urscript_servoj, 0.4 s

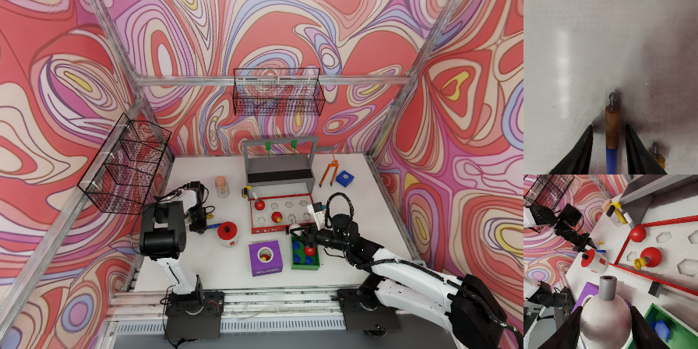R joints 39 54 20 11 -20 37, 205 -61 154, 44 81 -38, 49 -57 -66, 50. L joints 3 103 59 -48 -5 -96, 289 334 14, -4 7 -100, 99 16 -2, 36. Camera -140 69 891, 64 -1 -77, -2 -100 -1
servoj([0.6858, 0.9426, 0.3422, 0.1875, -0.3544, 0.6380]) # right
rq_move(123) # right
servoj([0.0509, 1.8000, 1.0383, -0.8296, -0.0815, -1.6753]) # left
rq_move(158) # left

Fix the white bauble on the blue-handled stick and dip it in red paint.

rq_move(128) # right
servoj([0.0616, 1.7977, 1.0335, -0.8082, -0.0726, -1.6691]) # left
rq_move(227) # left
